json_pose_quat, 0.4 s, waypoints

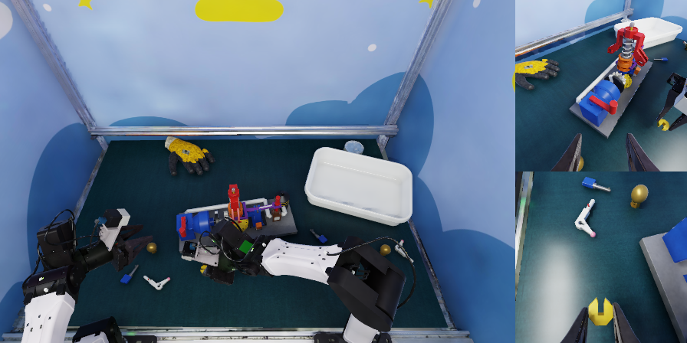R 187 81 79, 8 66 -75, 99 -10 1, 22. L 233 234 198, 65 -66 -38, -71 -70 -1, 42. Camera -125 -58 883, 64 -1 -77, -1 -100 0
{"right": {"position": [0.187, 0.081, 0.079], "rotation": [0.234, -0.694, -0.627, -0.267], "gripper": 0.022}, "left": {"position": [0.233, 0.234, 0.198], "rotation": [0.212, 0.765, -0.323, 0.516], "gripper": 0.042}}

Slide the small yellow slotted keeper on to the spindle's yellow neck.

{"right": {"position": [0.268, 0.021, 0.208], "rotation": [0.169, -0.811, -0.483, -0.283], "gripper": 0.000}}
